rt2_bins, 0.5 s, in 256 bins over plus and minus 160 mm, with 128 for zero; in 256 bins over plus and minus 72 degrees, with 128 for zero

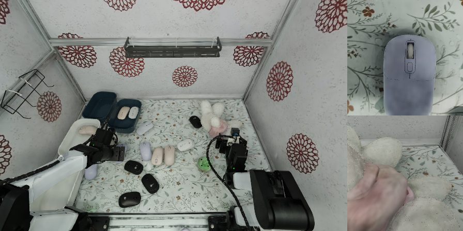R 361 -346 123, 95 -18 -24, -17 -98 7, 91. L 302 232 72, 46 -1 -89, -5 -100 -1, 83. Camera -59 -62 796, 64 0 -77, -1 -100 0

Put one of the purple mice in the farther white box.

0 128 128 128 128 128 128 0 137 128 104 128 128 128 22
